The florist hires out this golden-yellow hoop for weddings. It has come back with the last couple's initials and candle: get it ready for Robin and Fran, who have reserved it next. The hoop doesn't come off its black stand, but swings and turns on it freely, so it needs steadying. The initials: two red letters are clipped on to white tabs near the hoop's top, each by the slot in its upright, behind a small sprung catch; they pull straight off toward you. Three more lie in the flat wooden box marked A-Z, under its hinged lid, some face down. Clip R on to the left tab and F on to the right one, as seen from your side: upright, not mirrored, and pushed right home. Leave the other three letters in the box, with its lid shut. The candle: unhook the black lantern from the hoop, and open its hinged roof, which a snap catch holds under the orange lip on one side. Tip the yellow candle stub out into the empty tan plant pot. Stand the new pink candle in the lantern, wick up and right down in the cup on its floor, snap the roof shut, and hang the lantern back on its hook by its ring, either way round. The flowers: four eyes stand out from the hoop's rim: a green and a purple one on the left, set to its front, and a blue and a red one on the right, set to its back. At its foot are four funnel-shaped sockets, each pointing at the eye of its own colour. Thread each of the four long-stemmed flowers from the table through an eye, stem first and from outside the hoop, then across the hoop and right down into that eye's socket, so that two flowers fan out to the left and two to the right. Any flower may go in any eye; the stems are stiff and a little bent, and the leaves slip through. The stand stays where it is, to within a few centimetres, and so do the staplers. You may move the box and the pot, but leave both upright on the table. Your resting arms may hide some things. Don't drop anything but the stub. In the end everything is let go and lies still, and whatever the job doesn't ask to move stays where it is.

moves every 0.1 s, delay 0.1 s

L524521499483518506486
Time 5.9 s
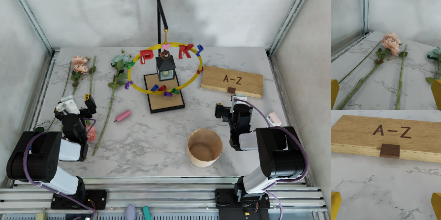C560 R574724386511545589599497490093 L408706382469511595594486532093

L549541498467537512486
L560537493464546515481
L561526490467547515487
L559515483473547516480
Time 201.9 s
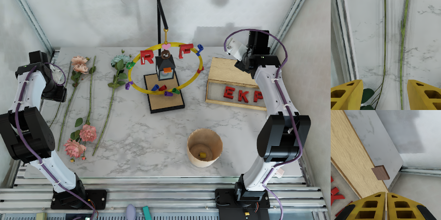C560 R582679418515568572547431555000 L384710383481596521598520496043

R513528527477474483500 L492512500497505490500
R515528531482476487500 L512499500500507493500
R517526536488479490500 L517494504502508494500
R508523523491483494500 L515494503502507495500
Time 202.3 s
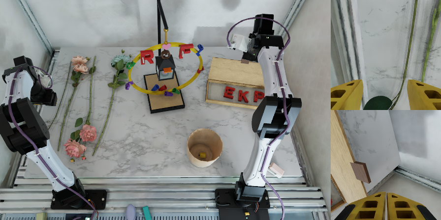C560 R590683430517576563526435571000 L375717382487598515599513498043

R498519509493487497500 L513494503502506496500
R490514500494489500500 L511494502501505497500
R487508501496490501500 L507494502501503498500
R488507503497491501500 L503495501
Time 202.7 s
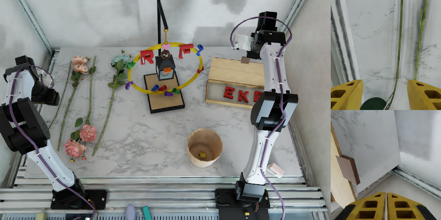C560 R594686434517578560519438576000 L378717383491598516599510493043

R489507504498492501500 L500497499
R490510503498494501500 L500498499
R493511502498496501500 L499498499
R496508501498497501500 L499498499
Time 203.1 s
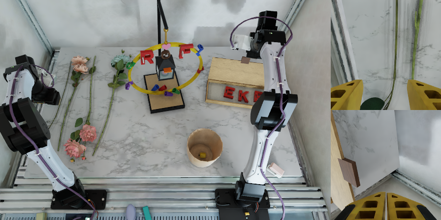C560 R593686434513579560515438577000 L378716383493598516599509492043

R498507500 L499498499
R499505500 L499498499
L499498499
hold
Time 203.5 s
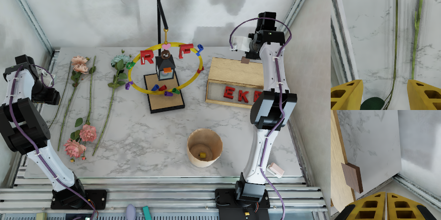C560 R592688435511580560514439578000 L378716383493598517599509492043

hold
hold
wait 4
R502506506502501500500
R503513513503501500500
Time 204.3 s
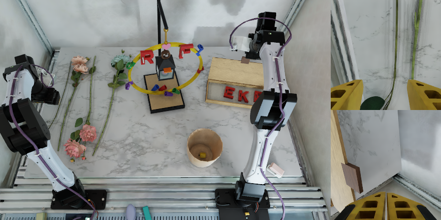C560 R592688434511580559514440578000 L378715383492598517599509492043

R503520516503501500500
R503522519504501499500
R503525519503501500500
R504526518503501500500
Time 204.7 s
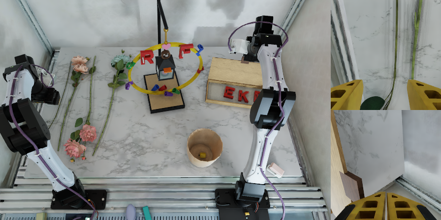C560 R592695437511580559514440579000 L378715383492598517599509492043

R504526517503501500500
R503532511499501500500
R501531507
R501530502495501501500
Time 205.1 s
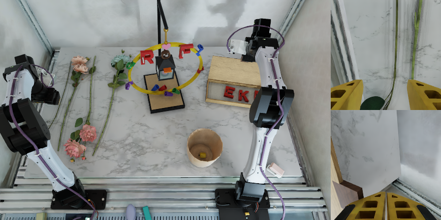C560 R593698442512576564514435575000 L378715383492598517599509492043

R499524489494501501500
R497519478493501501500
R495513467493501501500
R494510456490501502500
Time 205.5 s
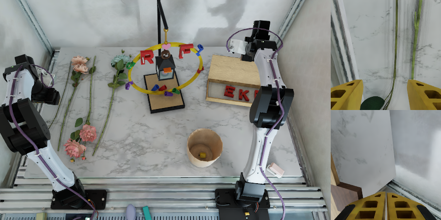C560 R593698443512573567513431572000 L378716383492598517599509492043

R493510451490501502500
R493511449491501502500
R492514444491502502500
R491518440491502501500
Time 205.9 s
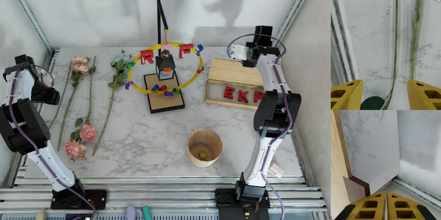C560 R591695432512573567513432572000 L378716383492598517599509492043

R491525441491502501500
R491531443491502501500
R491539448491502502500
R491546452492502502500
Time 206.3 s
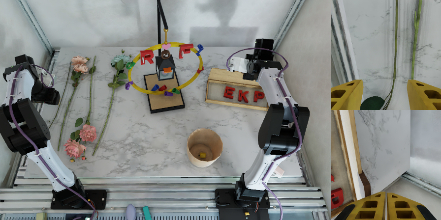C560 R588696415511574566512433573000 L378716383492598517599509492043

R492554457492503502500
R493559462492503502500
R494543475497503501500
R496523489504502500500
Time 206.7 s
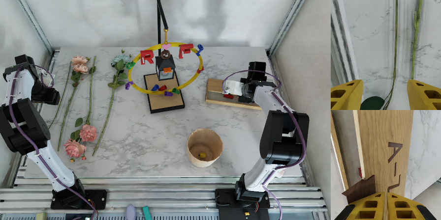C560 R586718398509584553514446583000 L378716383492598517599509492043

R498512500508502499500
R499511503508502499500
R499511504506502500500
R499514503504503500500
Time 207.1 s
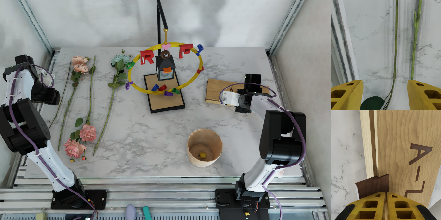C560 R585728393509585552514447584000 L378716383492598517599509492043

R499510503503503500500
R499506503502503500500
R499506500
R499506499
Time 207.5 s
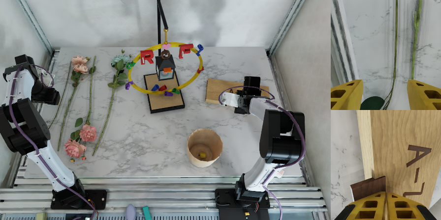C560 R585729394509583555514445582000 L378716383492598517599509492043

R499506499
R499506499
R499506498
R499506497
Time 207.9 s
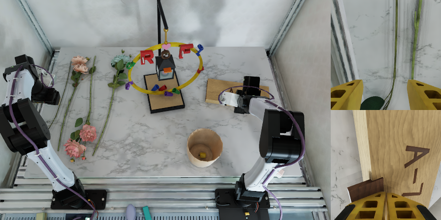C560 R585729395510583555515444581000 L378716383492598517599509492043

R499506496
R499506496
R500506496
R500506496
